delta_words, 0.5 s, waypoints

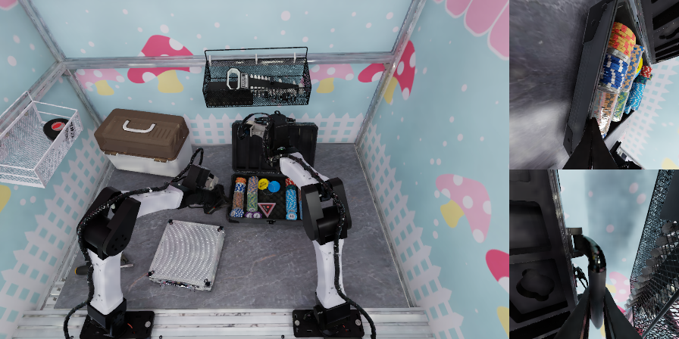R 71 632 753, 3 19 98, 0 -98 19, 17. L -102 840 518, 67 70 23, 68 -71 19, 0. Camera 892, -1 78 63, 100 1 0

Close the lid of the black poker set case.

R left 2 up 36 near 90 cw 1 tipright 1 close 6 L left 10 down 17 near 10 tipnear 3 tipleft 2
